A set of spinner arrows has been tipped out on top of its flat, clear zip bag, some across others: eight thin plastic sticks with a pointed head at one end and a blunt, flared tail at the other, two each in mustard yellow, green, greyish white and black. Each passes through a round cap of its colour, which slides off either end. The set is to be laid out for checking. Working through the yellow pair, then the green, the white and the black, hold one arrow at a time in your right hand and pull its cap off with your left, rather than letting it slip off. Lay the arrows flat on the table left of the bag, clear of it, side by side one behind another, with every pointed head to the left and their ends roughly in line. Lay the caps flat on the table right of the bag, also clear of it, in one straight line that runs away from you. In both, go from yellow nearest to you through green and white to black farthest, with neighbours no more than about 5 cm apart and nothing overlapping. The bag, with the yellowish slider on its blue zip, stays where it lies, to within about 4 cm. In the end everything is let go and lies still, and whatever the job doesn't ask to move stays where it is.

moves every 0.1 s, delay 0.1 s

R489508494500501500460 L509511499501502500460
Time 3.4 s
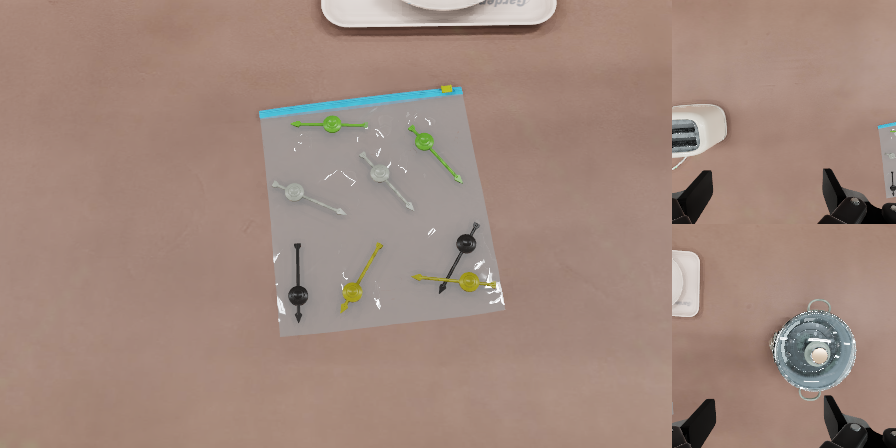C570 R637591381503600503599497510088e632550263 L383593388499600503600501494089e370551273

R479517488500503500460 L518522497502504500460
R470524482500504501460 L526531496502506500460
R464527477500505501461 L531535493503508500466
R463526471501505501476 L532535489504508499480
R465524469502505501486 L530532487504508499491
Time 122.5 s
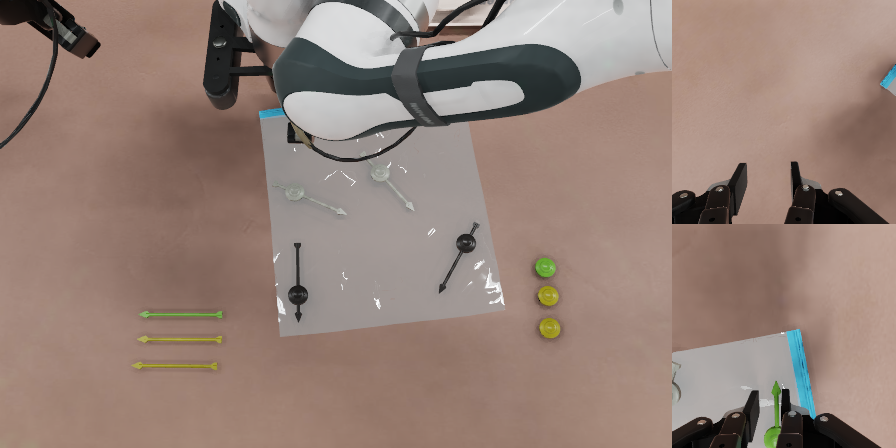C570 R485716359499600499503501600023e582606304 L422690373518597519574500432040e375553278

R501501504
R501500502
R502500501
hold
hold
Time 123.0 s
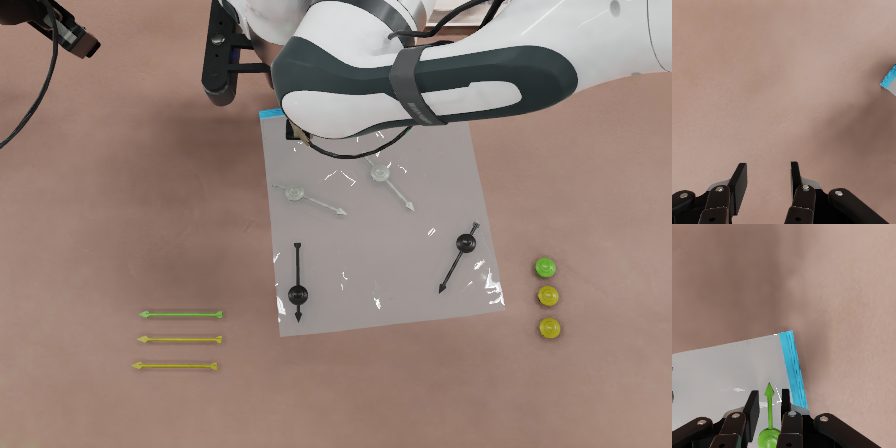C570 R485716361500600500503500600023e582607304 L422690373518597519574500432040e375553278

hold
hold
R501500499500500500477
R501500499500500500477
R501500499500500500478
R501500499500500500493
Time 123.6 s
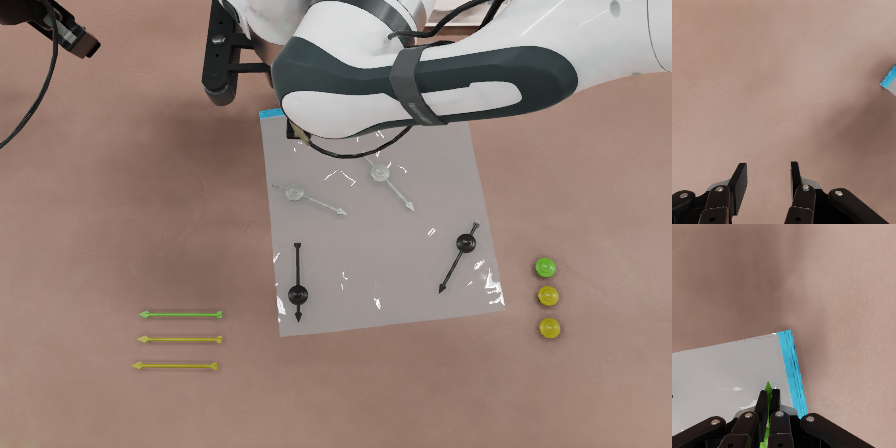C570 R485716361500600500504500600001e582607304 L422690373518597519574500432040e375553278

hold
hold
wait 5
R500486499 L513501494
R500471499 L526503488501501499500
R507466497500505500498 L538504482502501498500
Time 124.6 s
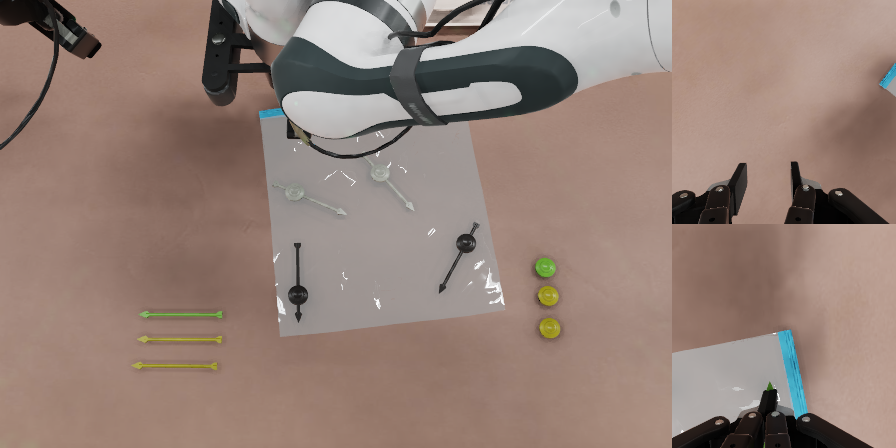C570 R485716361500600500504500600002e583606304 L424690372518596519573500431040e376553278

R515462496500509500498 L545504479503500497500
R529466493500515499498 L546505476504499497500
R540472489499518499498 L544505475504499497500
R547479486499521500498 L542504475504499498500
R551484484499522501498 L541504476504500498500
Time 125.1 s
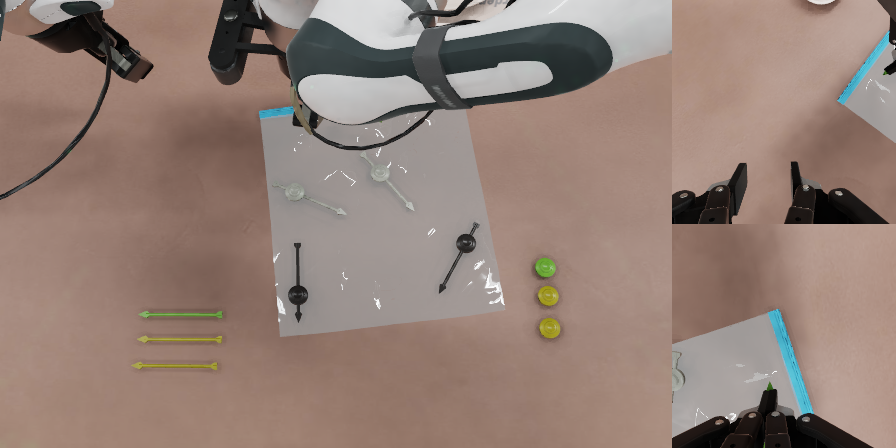C570 R492709360501600500521499598002e588597304 L441691365523595522571499430040e379554278

R554486483499524501498 L540504477504500498500
R556487483500524501498 L539505478504500498500
R556486484500525500498 L539505478504499498500
R555485485501525500498 L539505478504499497500
R555484486501525500498 L540505478504500497500
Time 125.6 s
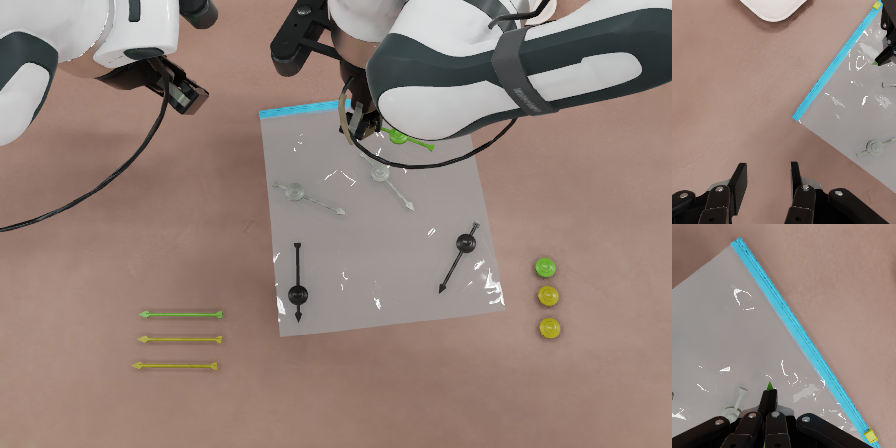C570 R509709355501600499548500587002e597584301 L457692357526593525570500428040e384555279

R554484487501525501498 L540505478504500497500
R554484487501525501498 L540504479504500497500
R553484488501525501498 L542504480504500496500
R553484489502525501498 L545503481504500496500
R551483490502525502498 L546503482504500496500
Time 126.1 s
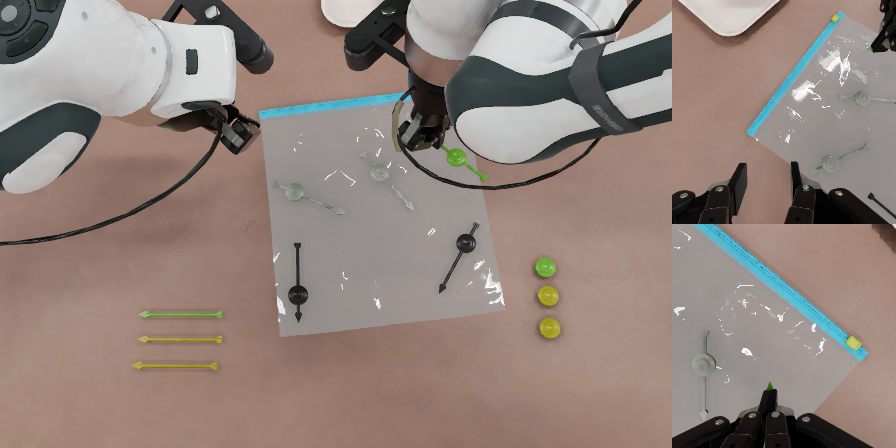C570 R527709350502600498572500569002e605573296 L471694348530591528568500427040e392557277

R548483491502524502498 L548503482503500496500
R544483492502523502498 L549503482504500496500
R537483495502519502498 L544503484503500497500
R534483496502518502498 L544503485504500497500
R532483496502518502498 L544503484504500496500
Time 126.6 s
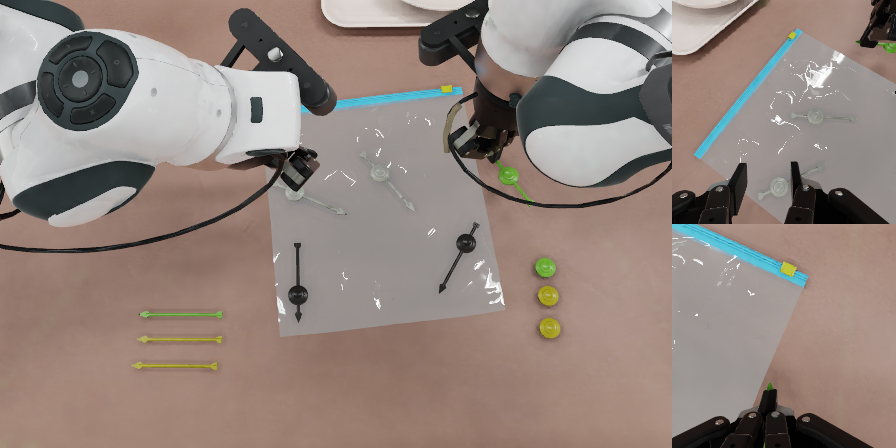C570 R543709345502600498587500549002e610566290 L487695339534589530567500426040e402560273

R532483497503518502498 L544503485504500496500
R533483498503518502498 L546503484504501496500
R533483498503519502498 L547503484504501496500
R533483498503518502498 L546502485504500496500
R533484498503518502498 L547503484504500496500
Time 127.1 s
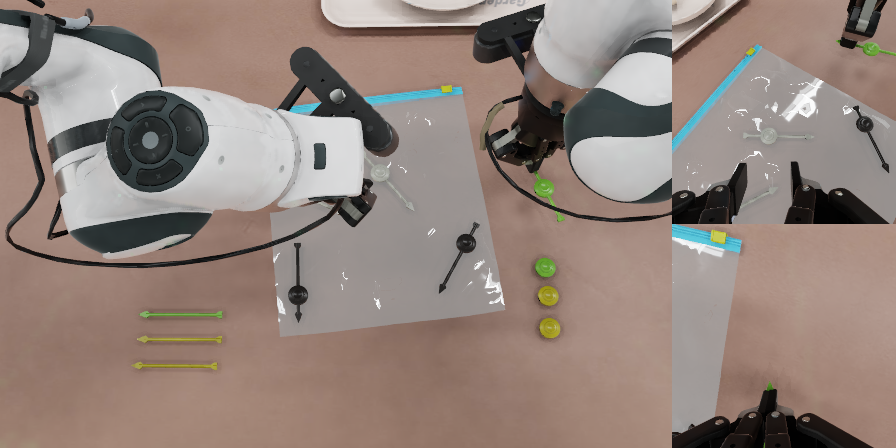C570 R554709342502600497595499530002e613562285 L502697332538587532565500424040e413564268

R533484498503518502498 L548502484504500495500
R532485499503518502498 L547502484504499495500
R531487499503518502498 L547502485504499495500
R531489500503519502498 L548502485504499495500
R529491500503518502498 L547501485504499495500
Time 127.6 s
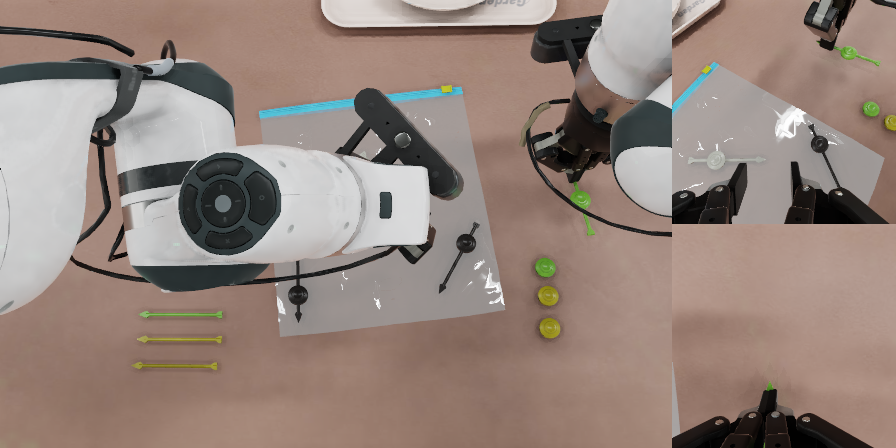C570 R566710339502600497599499511002e616559281 L518699323542584534563501422040e422570261

R528492501504517502498 L549502487504499494500
R526492502504516502498 L550502488504499494500
R523491502504515502498 L548503490504499494500
R515488504504528501498 L548506498504499494500
R508485506504541501498 L549510505505499494500
